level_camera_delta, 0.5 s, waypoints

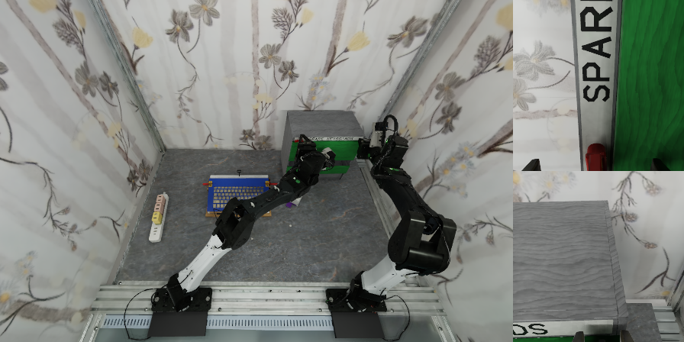R 447 580 629, -2 25 97, 100 1 2, 21. L 191 584 616, -2 1 100, 0 100 -1, 65. Camera 878, 1 78 63, 100 -2 0

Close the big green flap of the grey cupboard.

R499499506500499500497 L500502500501501444487
